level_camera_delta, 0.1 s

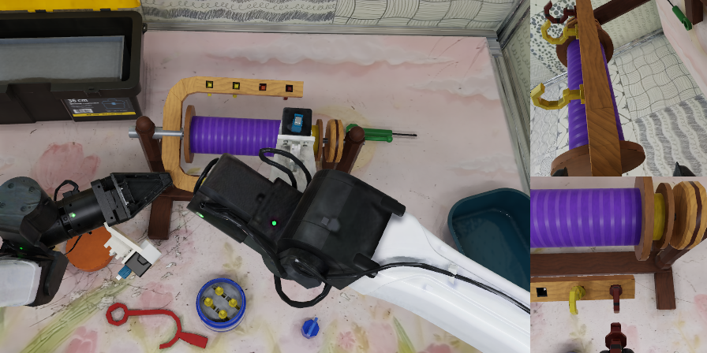R 53 575 247, 5 80 60, 100 -2 -6, 5. L -122 675 311, 91 -1 42, -17 91 38, 55. Camera 843, 4 90 43, 100 -4 0

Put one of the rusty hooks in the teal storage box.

R533508495491498496495 L480495489502502499501
